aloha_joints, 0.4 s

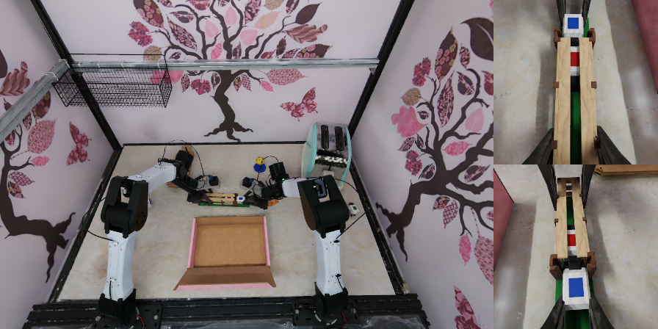R joints 15 124 72 -10 -51 -56, 406 -69 23, 11 82 -56, 99 -12 1, 23. L joints -15 131 97 -48 40 76, 415 77 28, -5 -64 -76, -100 7 0, 39. Camera -143 -54 879, 65 -2 -76, -3 -100 0
[-0.258, 2.284, 1.699, -0.833, 0.693, 1.322, 0.42, 0.261, 2.158, 1.249, -0.183, -0.884, -0.972, 0.25]

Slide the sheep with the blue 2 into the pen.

[-0.282, 2.284, 1.704, -0.825, 0.747, 1.323, 0.21, 0.320, 2.172, 1.265, -0.140, -0.889, -0.938, 0.11]
